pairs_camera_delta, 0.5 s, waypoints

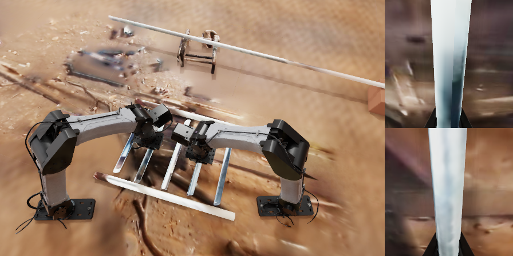R 32 123 891, 1 40 92, 96 25 -12, 22. L -164 73 910, -1 42 91, 96 27 -11, 22. Camera 864, 2 -47 -88

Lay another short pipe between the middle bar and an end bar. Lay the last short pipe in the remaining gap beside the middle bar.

R: position x=-1 y=+6 z=+6 rotation rx=-0.5 ry=-0.4 rz=+0.2 grip=-22 | L: position x=+6 y=-3 z=+5 rotation rx=+2.2 ry=+0.7 rz=-0.9 grip=-22
